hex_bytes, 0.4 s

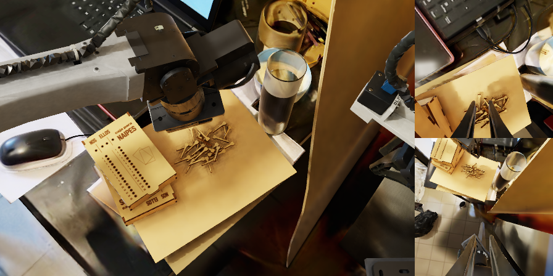R 212 527 221, -40 87 29, 57 0 82, 24. L -28 655 354, 5 96 29, 97 -12 23, 21. Camera 748, 0 90 43, 100 0 0

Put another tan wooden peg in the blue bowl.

800800800800800800BEF7697D48BE8877DB862C37
